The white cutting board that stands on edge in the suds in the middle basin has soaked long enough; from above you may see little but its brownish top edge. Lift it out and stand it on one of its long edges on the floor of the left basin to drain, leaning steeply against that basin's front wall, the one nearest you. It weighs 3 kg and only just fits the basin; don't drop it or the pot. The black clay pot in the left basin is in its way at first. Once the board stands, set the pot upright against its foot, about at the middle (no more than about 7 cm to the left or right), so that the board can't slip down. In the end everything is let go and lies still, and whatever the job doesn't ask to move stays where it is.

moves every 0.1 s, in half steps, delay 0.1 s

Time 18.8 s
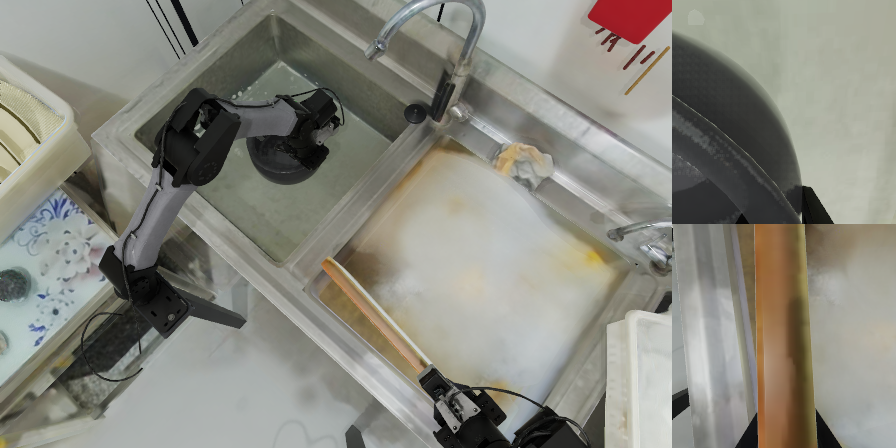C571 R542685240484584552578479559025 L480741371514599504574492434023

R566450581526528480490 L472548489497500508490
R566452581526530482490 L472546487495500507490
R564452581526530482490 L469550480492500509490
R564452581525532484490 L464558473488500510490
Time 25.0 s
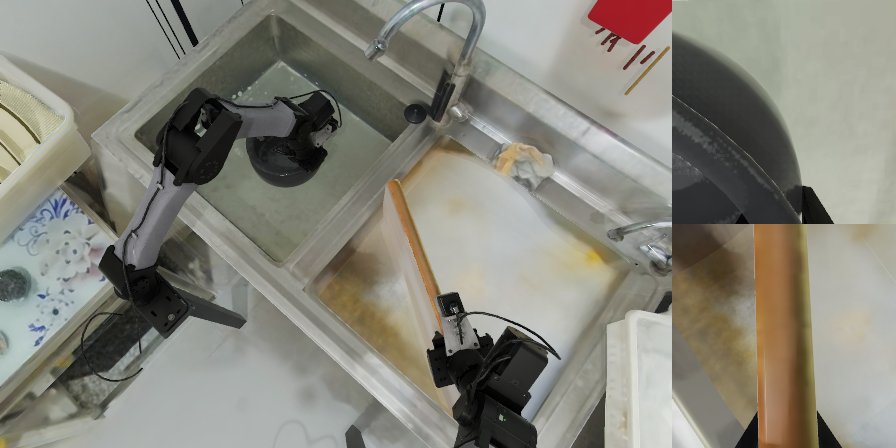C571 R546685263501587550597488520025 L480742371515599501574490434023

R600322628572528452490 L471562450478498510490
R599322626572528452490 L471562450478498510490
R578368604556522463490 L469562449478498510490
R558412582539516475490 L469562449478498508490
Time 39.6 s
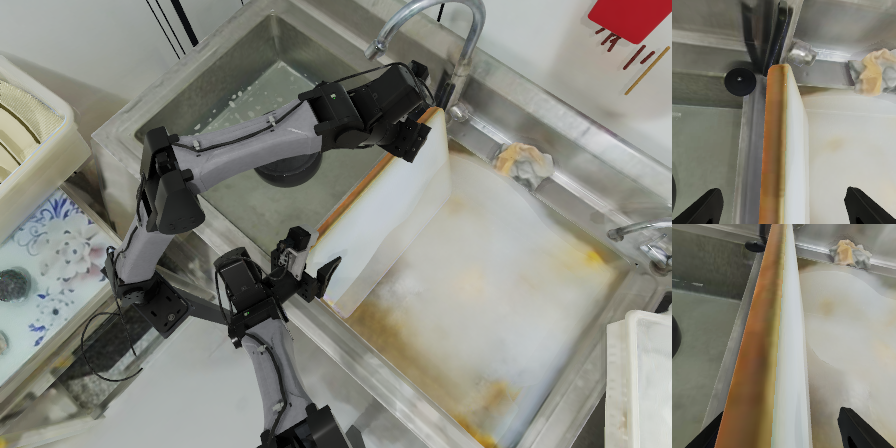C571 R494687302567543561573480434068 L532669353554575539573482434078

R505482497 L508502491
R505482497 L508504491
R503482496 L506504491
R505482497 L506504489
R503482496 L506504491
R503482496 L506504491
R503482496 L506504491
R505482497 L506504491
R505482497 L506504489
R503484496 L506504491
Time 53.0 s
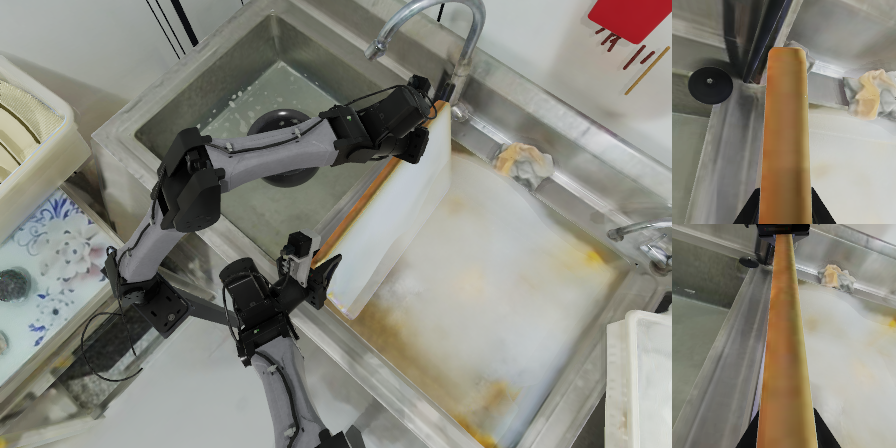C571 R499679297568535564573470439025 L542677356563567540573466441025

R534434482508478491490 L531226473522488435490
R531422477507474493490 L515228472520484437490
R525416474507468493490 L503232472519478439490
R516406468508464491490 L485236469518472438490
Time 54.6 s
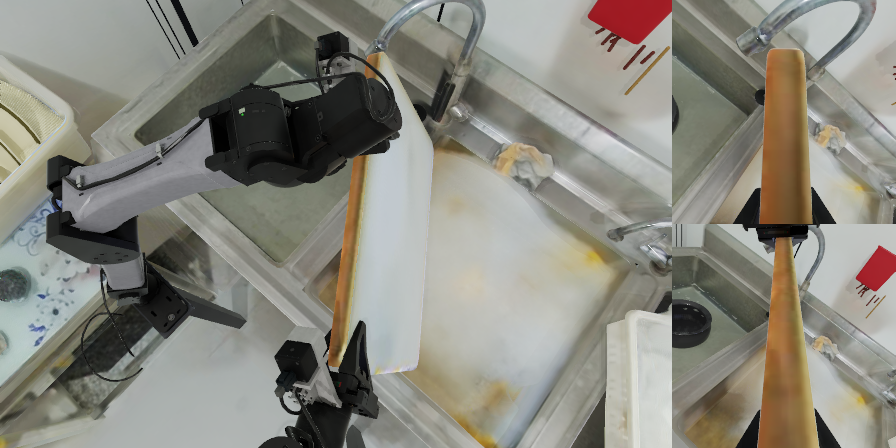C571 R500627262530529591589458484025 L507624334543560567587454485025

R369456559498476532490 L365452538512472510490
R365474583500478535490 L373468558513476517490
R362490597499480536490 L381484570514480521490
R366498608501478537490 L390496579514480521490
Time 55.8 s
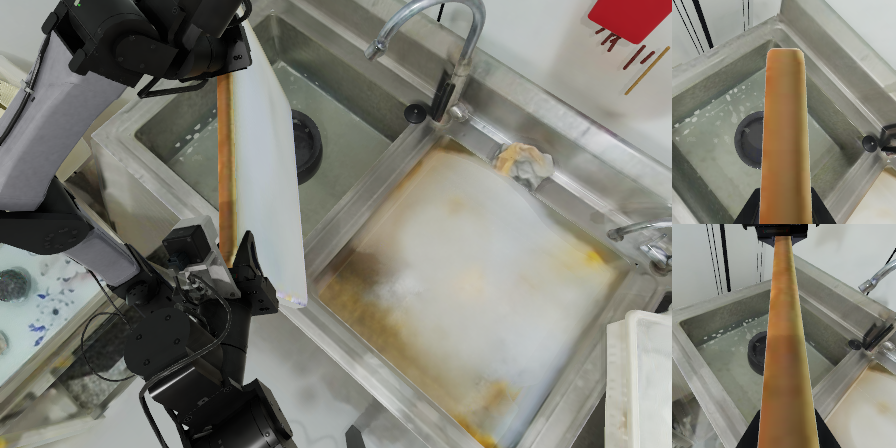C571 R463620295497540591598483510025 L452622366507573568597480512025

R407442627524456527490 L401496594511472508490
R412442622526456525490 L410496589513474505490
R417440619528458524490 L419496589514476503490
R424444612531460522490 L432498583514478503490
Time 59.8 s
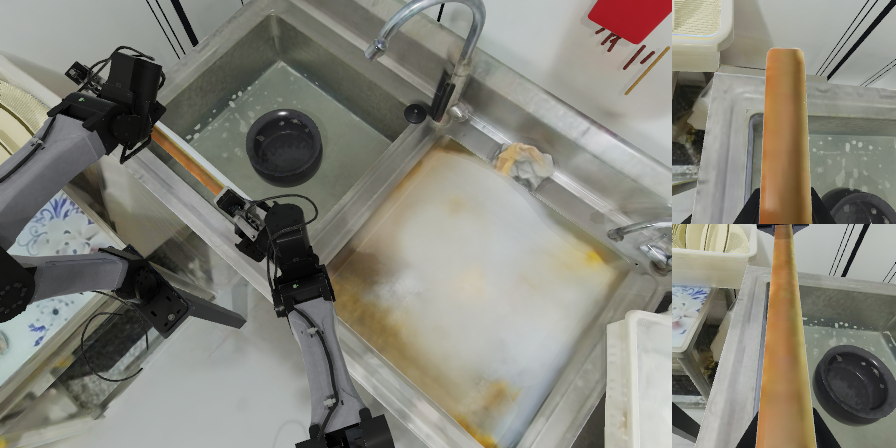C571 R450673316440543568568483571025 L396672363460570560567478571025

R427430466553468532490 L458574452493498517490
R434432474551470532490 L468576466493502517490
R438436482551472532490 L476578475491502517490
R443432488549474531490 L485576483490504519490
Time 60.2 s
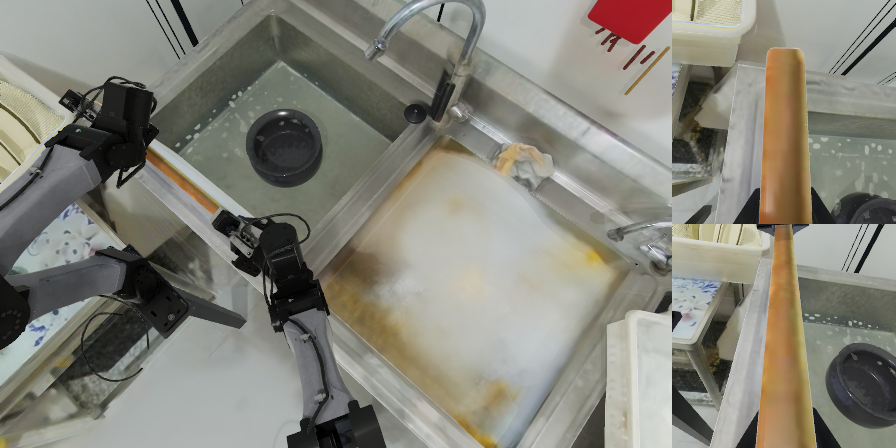C571 R447680312439542567567482572025 L392678358459569560565476572025

R447432490549472533490 L485576483489504518490
R447428490547472533490 L485572481488504520490
R447428490545472533490 L484570479486502520490
R447426488541472532490 L484564479484502521490
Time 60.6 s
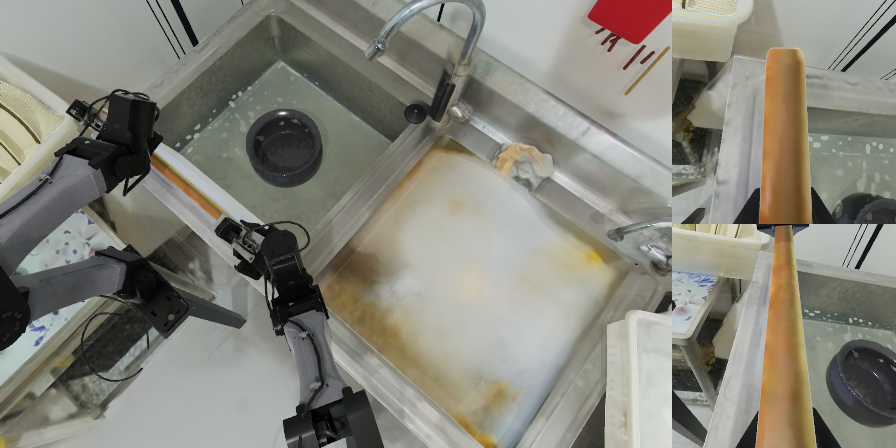C571 R447685312439541568567480572025 L392683358461568562565474571025

R448432484537472531490 L482562474482502521490
R449440480533472530490 L482562474480502521490
R451448479529472530490 L485564473480504521490
R451458477525472529490 L485566471478504520490
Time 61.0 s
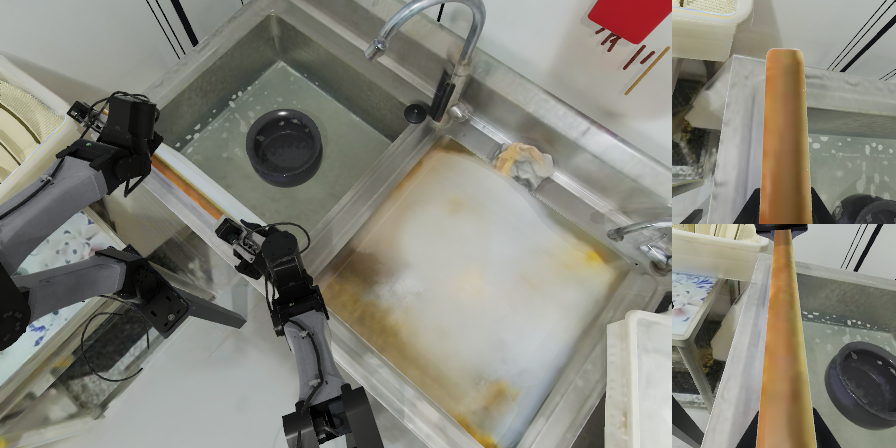C571 R447685313439540569567479572025 L392683359461568562565473571025

R452470475521474528490 L485570469478504520490
R454484471516474525490 L486572467476504520490
R457496470512474525490 L486576465474504520490
R458520464502474521490 L487582461472504519490
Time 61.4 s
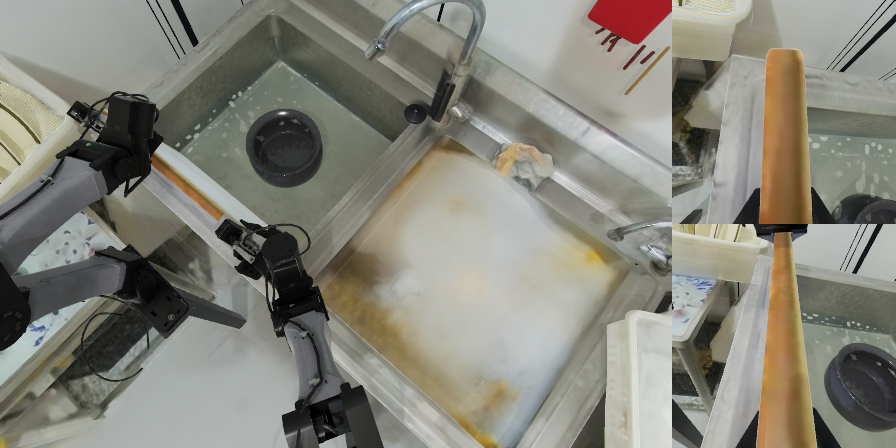C571 R447685313439539569567479571025 L392683359461568562566473571025

R461542460494476519490 L489588459470506519490
R464572453485476517490 L490594455468506519490
R467602447475478514490 L493602452465508516490
R467600447475478514490 L493602450464508518490
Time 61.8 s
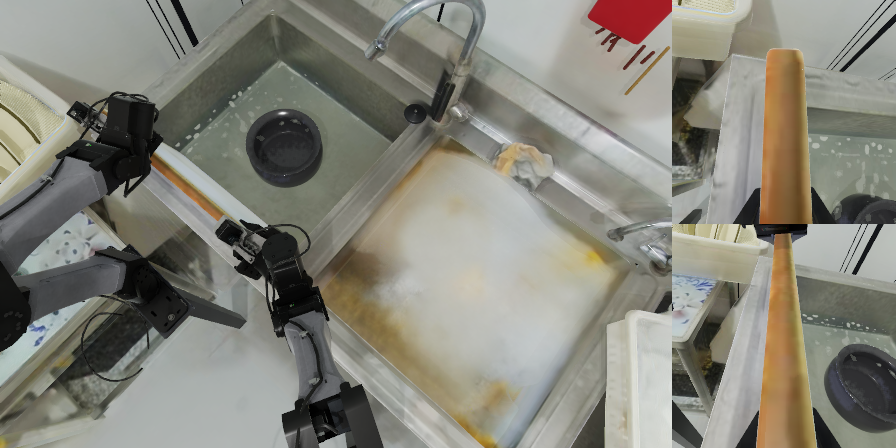C571 R447685313438538569567479571025 L391684359461568562565473571025

R469598448473478513490 L493600450464508518490
R469598446473478513490 L493598450464508518490
R469598446473478513490 L495598450464508518490
R469598446473478513490 L495598450464508518490
R469600446473478513490 L493598450464508518490
R469598446473478513490 L495598450464508518490
R469598446473478513490 L495598450464508518490
R470598444473478511490 L491602448462506517490
R468598441475476512490 L490608445461506515490
R468596439476476510505 L490612443459506515504
R467596437476474508500 L488616443457504514500
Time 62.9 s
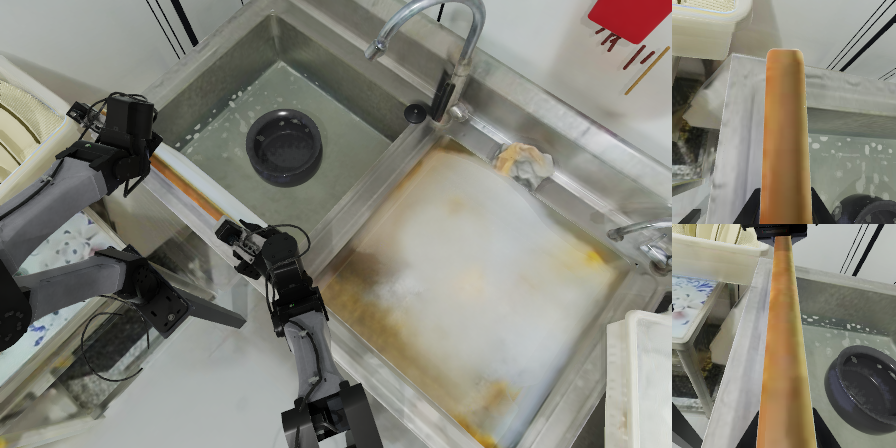C571 R447685313438537569567479571025 L391684359462568562565472571025

R469596437476474508540 L489614441457504514540
R467596435476474510540 L489610441456504516540
R468608431468472506540 L487618428448508519540
R469630423459472503529 L486634412435510523528
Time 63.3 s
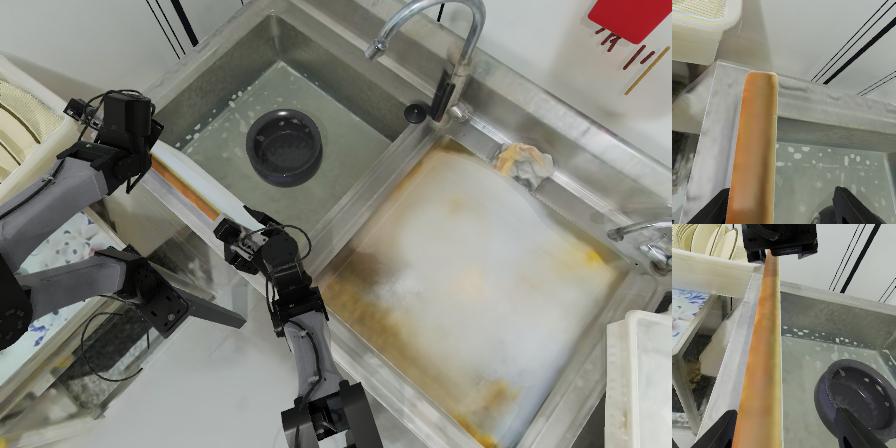C571 R447679315438528573568474568072 L392680364462562569562461569072

R470640419455472500520 L485642406431512522519
R470642419453470500506 L484648399425512523506
R468644419453470500500 L485654395420512524500
R469646417451470499500 L485654395420512524500
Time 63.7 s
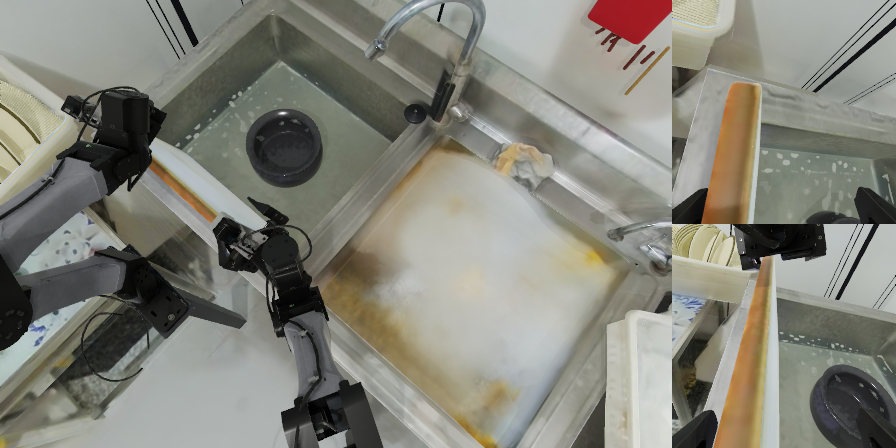C571 R447678315438527574569473568091 L392679365462559571561458567091

R469646417451470499500 L485654395420512524500
R481618403448472496500 L477622380412514524500
R494592389446476494500 L472592365406516525500
R511554366444478494500 L488556368402528527500
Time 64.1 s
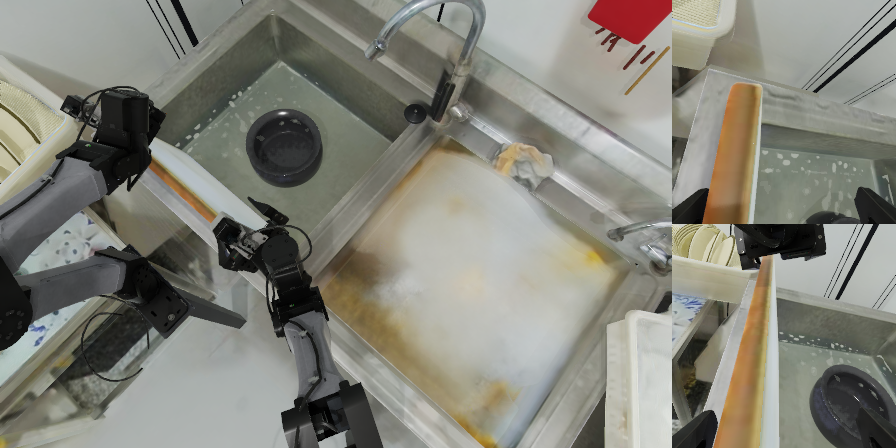C571 R448673313439528574570473567091 L391673364462559571562459567091

R524528348444478496500 L508542377397540528500
R557550346435488500500 L545592388384558532495
R584588351424500502500 L574650394373574538495
R605634361412510504500 L594692397366584542494
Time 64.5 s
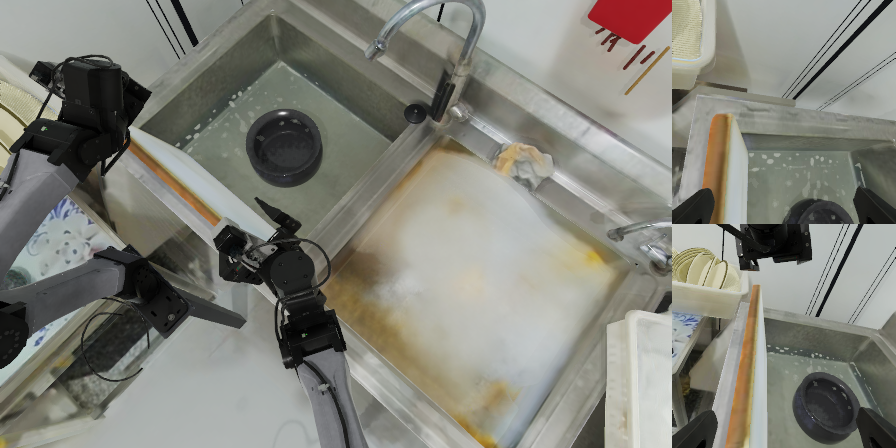C571 R461651303444523580575473560091 L399657365472560575573463557087

R609654370405514507500 L595698402367588547500
R605652373404516513500 L591682405374588546494
R602648374405516517500 L586670406380588545500
R596646375407516521500 L583674403381590547494
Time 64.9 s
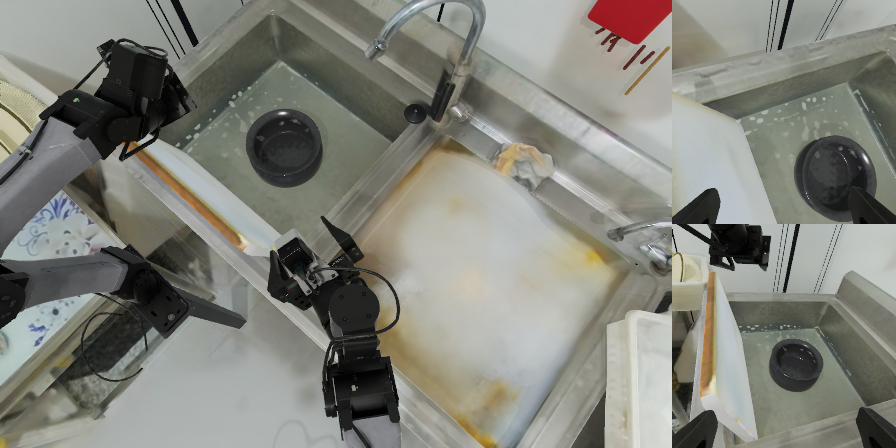C571 R488644294465531588589482542091 L421662368492574567593482531080

R589648380408514526500 L578682398381590547500
R567652390409510530500 L574698394383592550495
R545644400415504533500 L569706389383592550500
R513632417424496535500 L564724384385594550494
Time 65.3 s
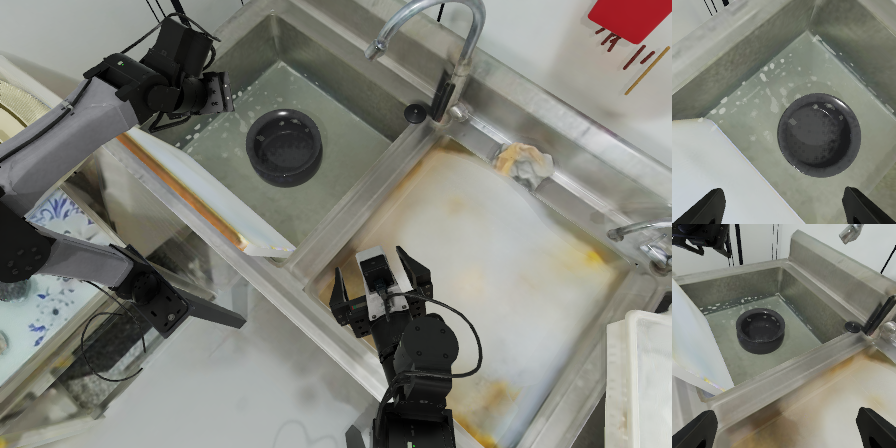C571 R513643285485544588597490521091 L441668372509584553600493495074

R493624428434490537500 L559736381387594550500
R464628441440482538500 L547748377391590551495
R444628449444476537500 L538754371393586549500
R431624457451472536500 L519742365398576548500
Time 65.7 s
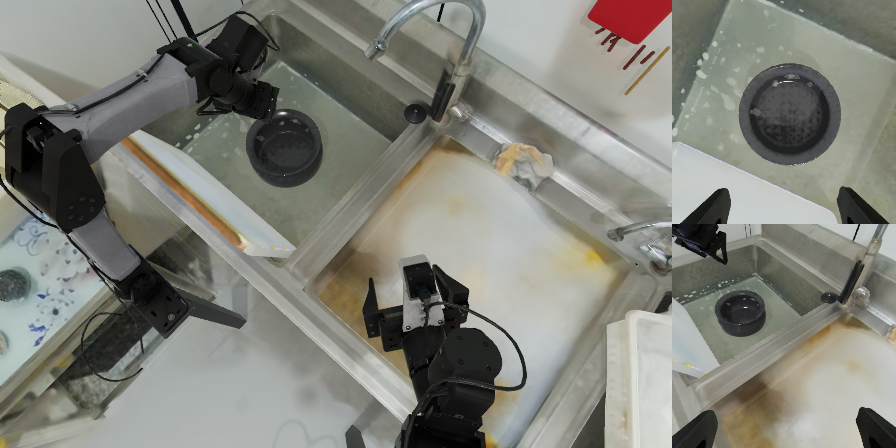C571 R522644281492551586599493513091 L461684376516593533591499460068

R430620461453472536500 L501726362402568547500
R430616463455472534500 L475700357408556548500
R430616463457472535500 L456682352412548549500
R429614465457472535500 L433664345416536548500
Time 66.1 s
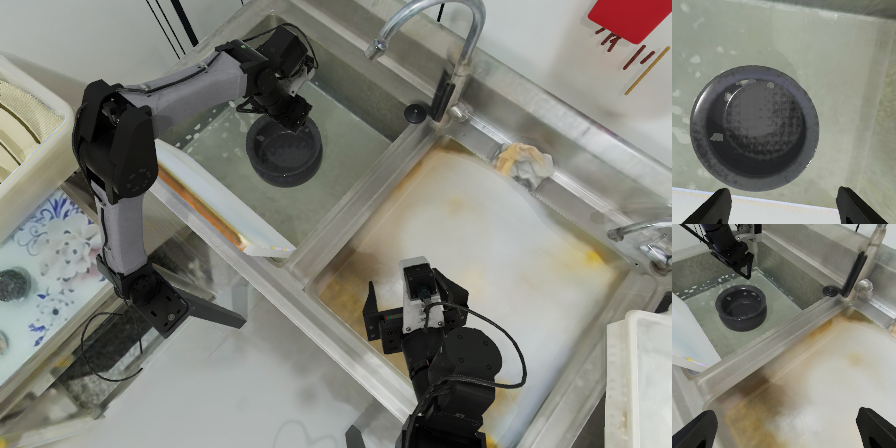C571 R522645280492552585599494513091 L473696378519596522579498439068

R431614465457472535500 L420654341418526548500
R431614465457472535500 L409648341420520548500
R431614465457472535500 L409646343422516549500
R431614465457472535500 L409646343422516549500
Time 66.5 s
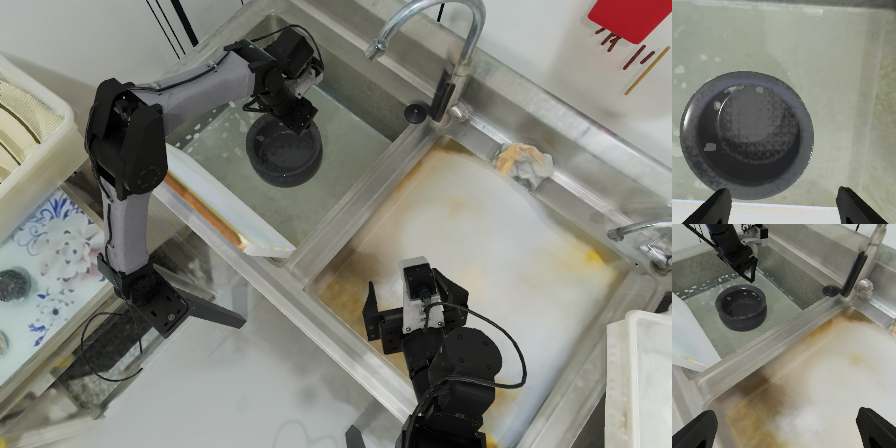C571 R522645280492552585599494513091 L474697378520596520576497435068

R431614465457472535500 L409646345422516551500
R431610467459472535500 L409646343422516551500
R437598468464474532500 L409646345422514549500
R445572469473478526500 L409648343422514551500
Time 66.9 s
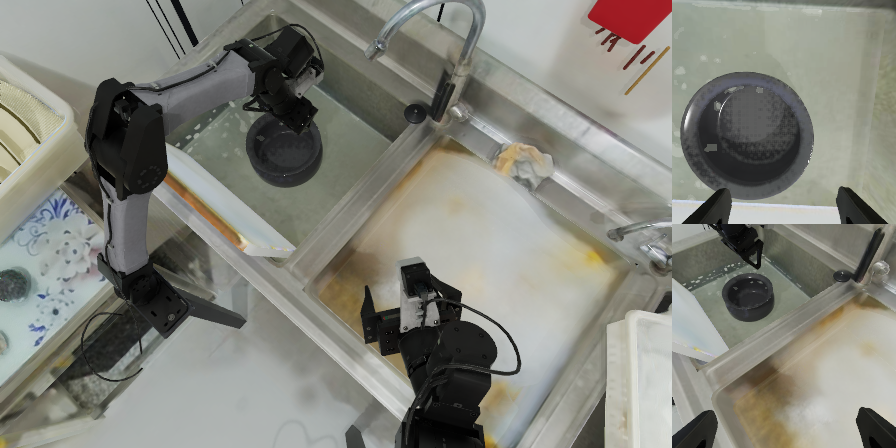C571 R520653279487560579599501516091 L474697378520596520576498435068

R450544474482478523500 L409648343422514551500
R452540475484480521500 L407648343422514551500
R454540475484480521500 L409648345422514549500
R453540477484480519500 L409648345422514549500
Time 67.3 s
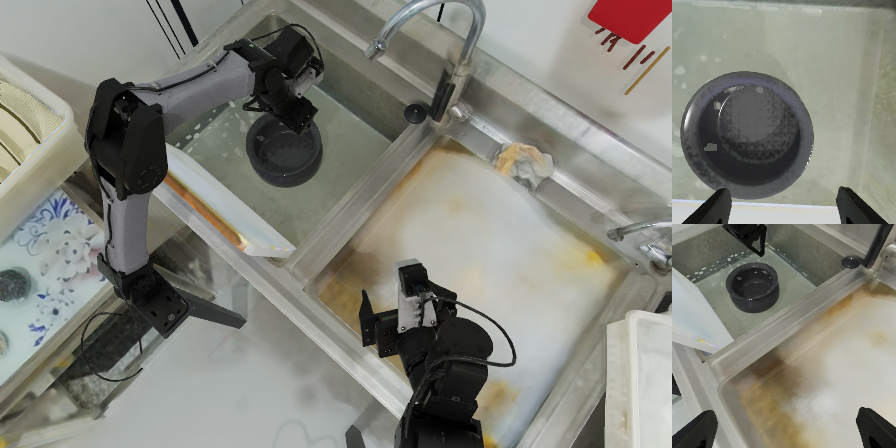C571 R519654279486561578599502516091 L474697378520596520576497435068

R453540477484480519500 L409648345422514549500
R453540477484480519500 L409648345422514549500
R453540477484480519500 L409648345422514549500
R453540477484480519500 L408642349426512549500
R457536478487480518500 L408622359432508547500
R464524485491484517500 L415590379443504542500
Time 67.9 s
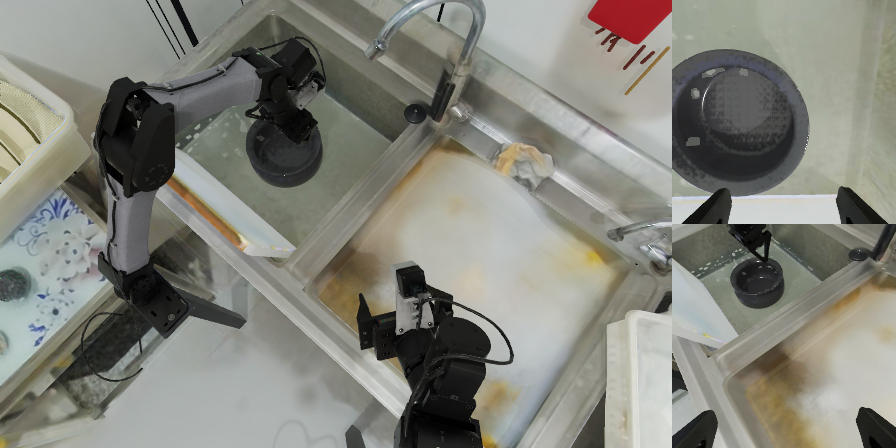C571 R517658276481565574598507519091 L472707371515599507572493431068

R471510491496488511500 L423566398453502536500
R476500496498490510500 L424562405455502536500
R478500496499490508500 L424562405455502536500
R480500496501490508500 L424562405455500536500
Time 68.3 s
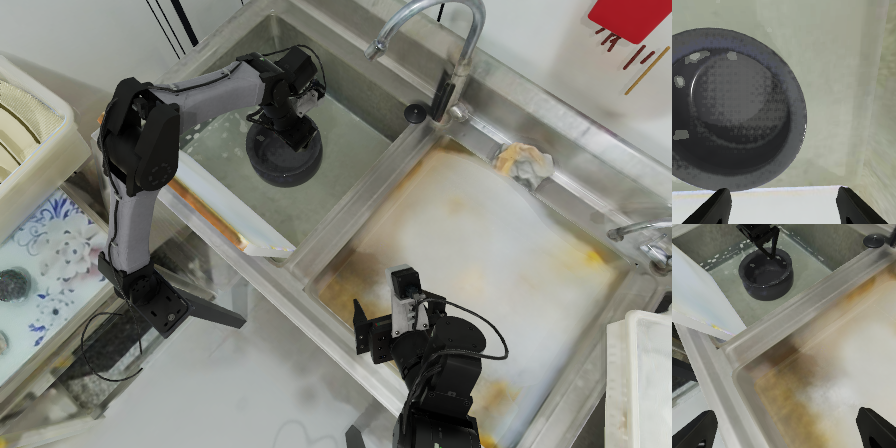C571 R516659276479565573598509520091 L472707371515599506572493431068

R482498497501490508500 L424562405455500536500
R482498499501490508500 L424562405455500536500
R482498499501490508500 L424562405455500536500
R484498499501492508500 L424562405455500536500
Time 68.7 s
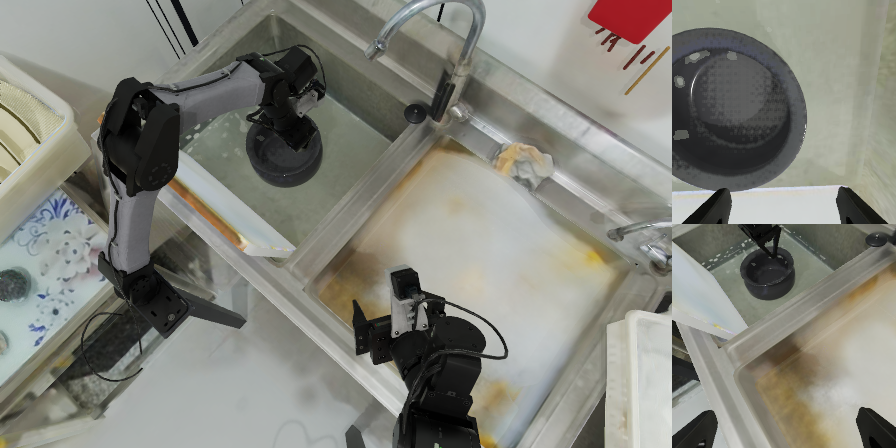C571 R515659276479565573597509520091 L472707371515599506572493431068

R484498497501492506500 L424562405455500536500
R484498497501492506500 L427558409457500535500
R484498497501492506500 L435540421462500530500
R484498497501492506500 L450514438471500523500
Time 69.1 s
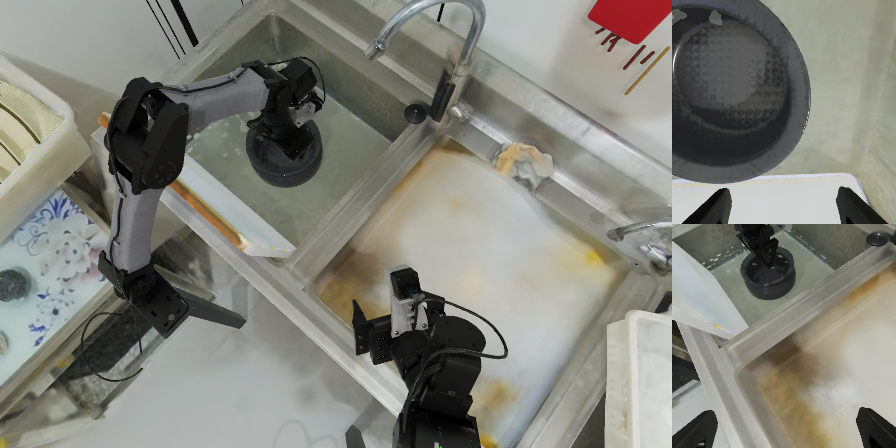C571 R515659276478565573597510521091 L468715365507600495573492432068

R484498497501492506500 L458500450478500518500
R486498497501492506500 L460498452479500516500
R490498498501494504500 L462498454481500517500
R494500499 L460498454481500517500
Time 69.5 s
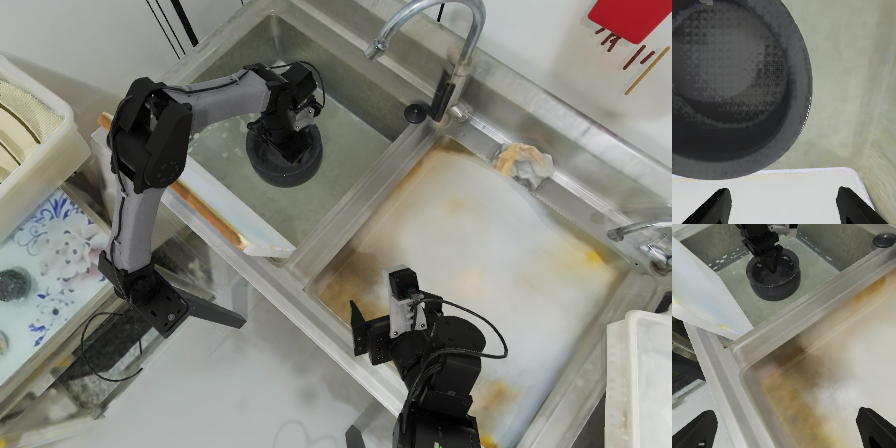C571 R514659276475564572597512523091 L468715364507600495572491432068

L460498454481500517500
L462498454481500517500
L463496457481500517500
L463496457481500517500
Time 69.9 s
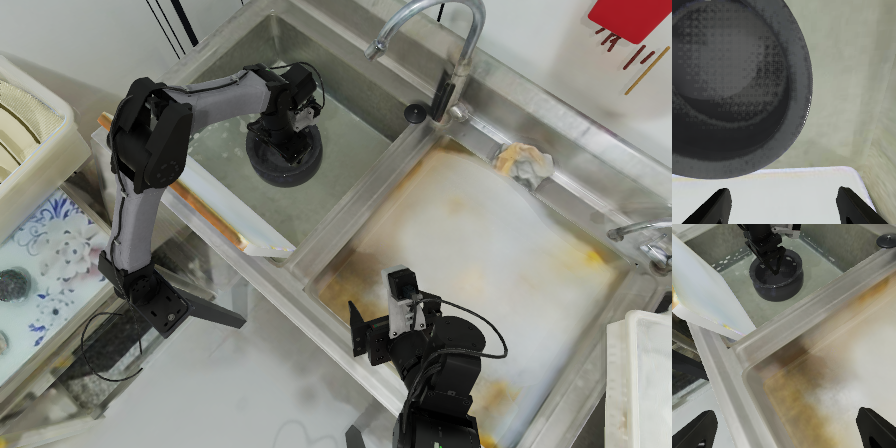C571 R513659276474564572596512524091 L467715364507600495572491432068

L463496457481500517500
L463496457481500517500
L463496457481500517500
L465496459483500515500
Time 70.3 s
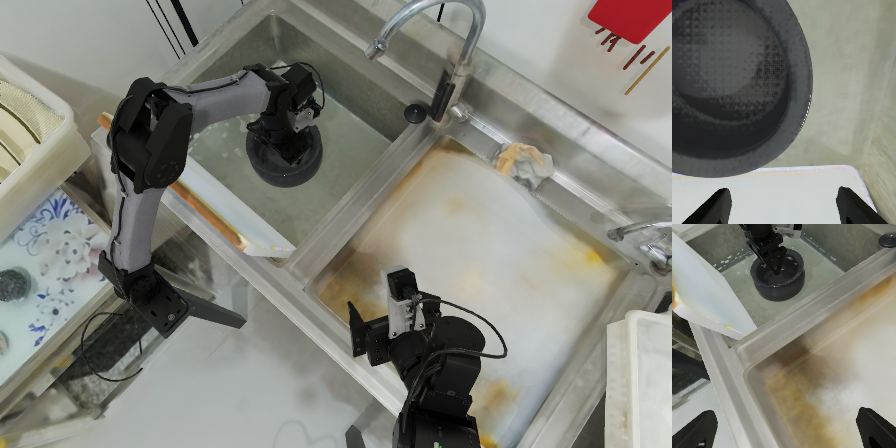C571 R513659275474564572596513524091 L466715363505600493573491432068

L470496464483500513500
L495510485493498507500
L520526504500498502500
L521526508
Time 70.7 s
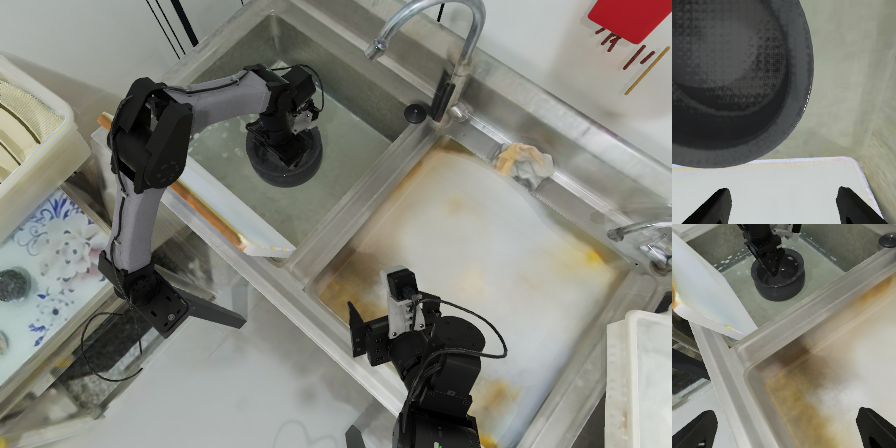C571 R513659275474564572596513524091 L466716361504600491572491432068

L538534523509496498500
L546536535514492492500
L555538545518490489500
L543556541516490493500
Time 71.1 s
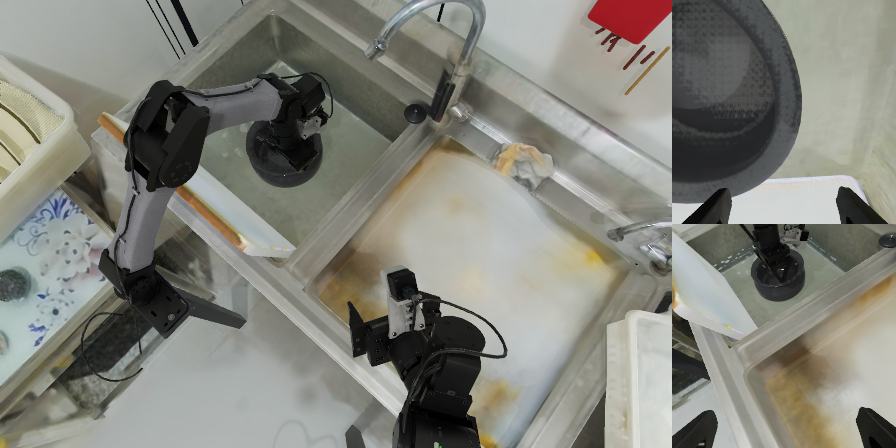C571 R513659275474564572596512524091 L473724364507600495572491431068

L531566532513492494500
L519568528511492498500
L510546522508492499500
L503540517506494501500
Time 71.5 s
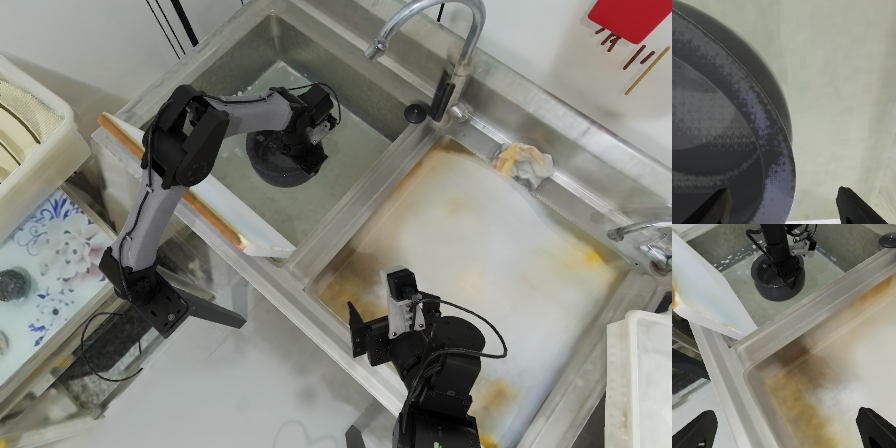C571 R513659275474564572596512524091 L477734367510599498572491431068

L500536512506494501500
L498538510504494501500
L495538507502494502500
L489536502501494504500
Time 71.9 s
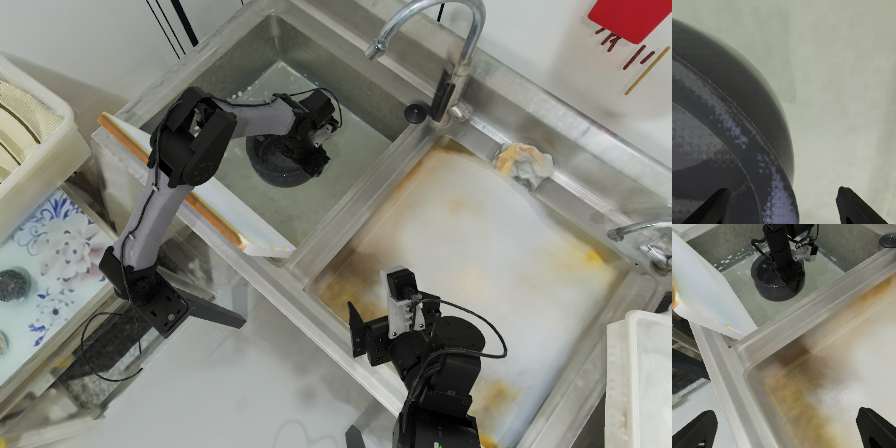C571 R513659275474564572596512524091 L479739369513599501572491431068

L488534500501494506500
L486530499501494506500
L486530499499494506500
L484532497499494506500
